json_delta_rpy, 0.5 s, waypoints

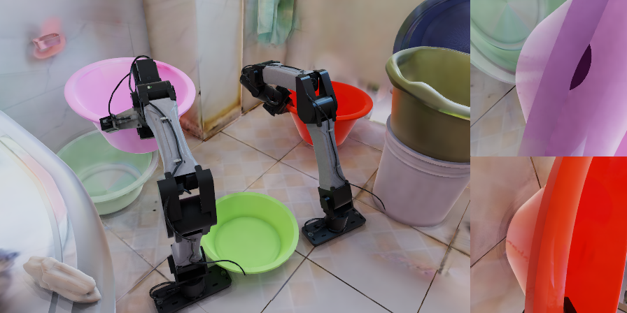R 423 -332 175, 9 -78 -62, -3 -62 78, 19. L 321 212 326, 69 1 -72, 72 -9 69, 23. Camera -491 362 875, 68 -35 -64, -45 -89 0

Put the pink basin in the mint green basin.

{"right": {"position": {"x": 0.2, "y": -1.0, "z": 2.0}, "rotation": {"roll": 0.1, "pitch": -0.1, "yaw": 0.1}, "grip": 0.00}, "left": {"position": {"x": 19.9, "y": 60.6, "z": -56.1}, "rotation": {"roll": 3.1, "pitch": 3.5, "yaw": 14.9}, "grip": 0.00}}
